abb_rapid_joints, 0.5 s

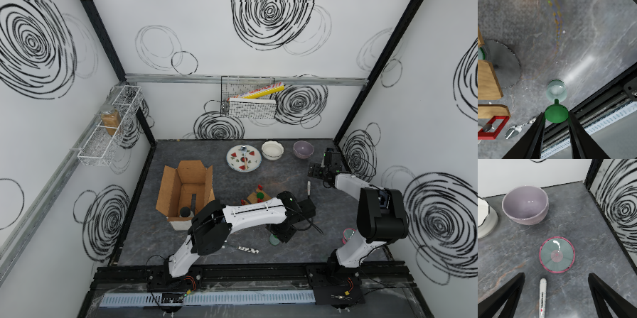R joints -4 97 56 -5 8 9, 440 -353 100, 68 -19 -71, -26 -96 1, 90. L joints -72 121 105 -71 -2 -26, 134 -93 95, 5 -3 -100, -72 -70 -1, 34. Camera -138 82 884, 64 -3 -77, -2 -100 2
T_ROB_R: MoveAbsJ [-4.2,96.9,56.1,-5.3,8.1,9.0], vmax, fine, tool0;
T_ROB_R: g_MoveTo 90.3;
T_ROB_L: MoveAbsJ [-71.9,121.4,105.1,-71.5,-2.5,-26.0], vmax, fine, tool0;
T_ROB_L: g_MoveTo 34.1;

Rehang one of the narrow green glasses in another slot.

T_ROB_R: g_MoveTo 91.2;
T_ROB_L: MoveAbsJ [-65.9,120.9,108.5,-72.9,-2.1,-19.8], vmax, fine, tool0;
T_ROB_L: g_MoveTo 29.4;
